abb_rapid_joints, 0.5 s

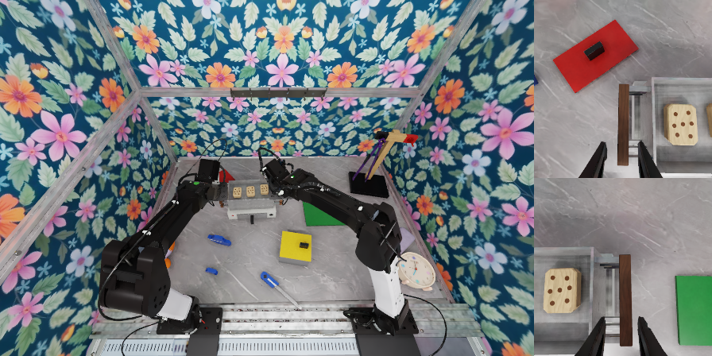R joints 44 121 110 -50 22 36, 418 7 155, 56 2 -83, 5 -100 1, 28. L joints -10 89 69 -34 -6 -11, 408 257 164, 58 3 -81, 5 -100 0, 30. Camera -44 63 804, 63 0 -77, 0 -100 0
T_ROB_R: MoveAbsJ [44.0,121.1,109.8,-50.2,22.2,35.6], vmax, fine, tool0;
T_ROB_R: g_MoveTo 28.5;
T_ROB_L: MoveAbsJ [-9.9,89.3,68.8,-33.6,-6.5,-10.8], vmax, fine, tool0;
T_ROB_L: g_MoveTo 29.7;

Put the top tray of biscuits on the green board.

T_ROB_R: MoveAbsJ [42.1,123.5,109.9,-46.4,21.8,34.2], vmax, fine, tool0;
T_ROB_R: g_MoveTo 27.8;
T_ROB_L: MoveAbsJ [-9.5,94.3,68.8,-29.3,-6.5,-10.7], vmax, fine, tool0;
T_ROB_L: g_MoveTo 28.7;
